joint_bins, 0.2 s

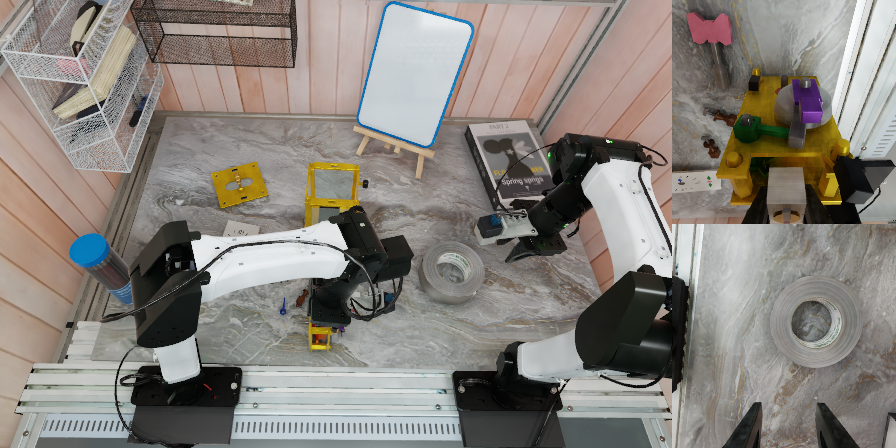R joints -9 81 75 -89 -16 -111, 214 -289 191, -5 29 -95, 98 19 0, 32. L joints -69 101 83 -85 -4 21, 111 55 132, -1 23 -97, -100 0 1, 20. Camera -151 41 839, 54 -2 -84, 1 -100 2

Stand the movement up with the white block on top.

128 128 128 128 128 128 89 127 127 122 131 126 126 0
